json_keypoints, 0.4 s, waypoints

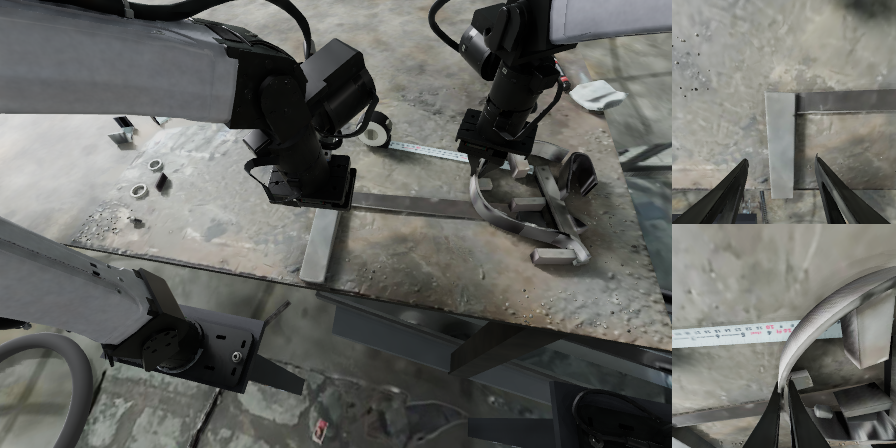R 358 -94 31, 0 2 -100, -23 -97 -2, 6. L 231 144 68, 21 -2 -98, 1 -100 2, 66. Camera -29 21 457, 49 20 -85, 21 -97 -11
{"right": {"points": [357.4, -95.9, 150.8, 360.8, -80.8, 31.1, 354.8, -106.2, 30.6]}, "left": {"points": [205.6, 145.5, 185.3, 231.5, 100.6, 68.8, 230.3, 186.6, 67.2]}}

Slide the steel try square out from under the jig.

{"right": {"points": [350.7, -119.9, 185.2, 357.4, -88.1, 69.2, 352.8, -107.2, 65.4]}, "left": {"points": [205.5, 144.8, 141.3, 230.6, 101.8, 23.9, 228.0, 188.0, 23.4]}}
